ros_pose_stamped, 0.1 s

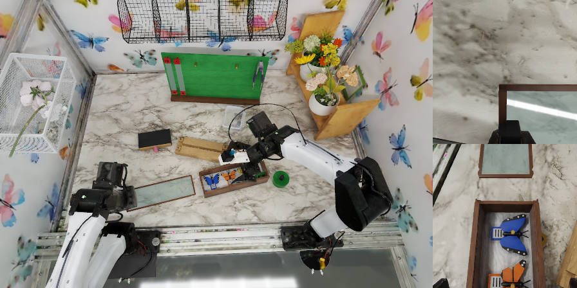R 215 -38 111, -17 69 -71, 97 23 0, 94. L 128 309 85, 27 6 -96, 22 -98 0, 16. Camera -91 16 901, 45 -1 -89, -3 -100 0
right_pose: {position: {x: 0.2151, y: -0.0376, z: 0.1110}, orientation: {x: -0.571, y: -0.726, z: -0.237, w: 0.302}}
right_gripper: {position: 0.0937}
left_pose: {position: {x: 0.1277, y: 0.3093, z: 0.0855}, orientation: {x: -0.984, y: -0.109, z: -0.138, w: 0.014}}
left_gripper: {position: 0.0157}

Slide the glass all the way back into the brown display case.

right_pose: {position: {x: 0.2147, y: -0.0378, z: 0.1109}, orientation: {x: -0.571, y: -0.726, z: -0.237, w: 0.302}}
right_gripper: {position: 0.0942}
left_pose: {position: {x: 0.1294, y: 0.2994, z: 0.0838}, orientation: {x: -0.984, y: -0.111, z: -0.136, w: 0.013}}
left_gripper: {position: 0.0007}
